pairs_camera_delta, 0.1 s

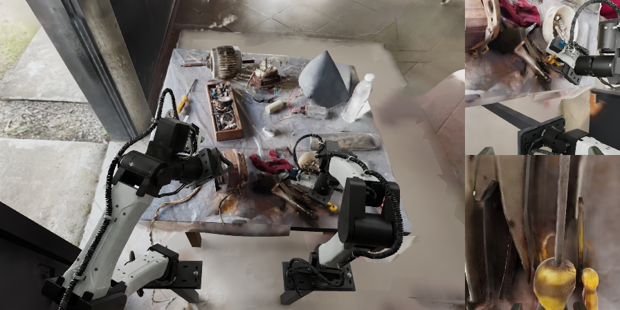R 291 153 945, 2 56 83, 55 -70 46, 33. L -31 40 695, 65 10 75, 72 -39 -58, 61. Camera 884, -1 -55 -83

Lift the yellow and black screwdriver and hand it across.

R: position x=+1 y=+2 z=+4 rotation rx=+0.0 ry=+0.2 rz=+0.3 grip=-33 | L: position x=+0 y=+0 z=+0 rotation rx=+0.0 ry=+0.0 rz=-0.1 grip=+1
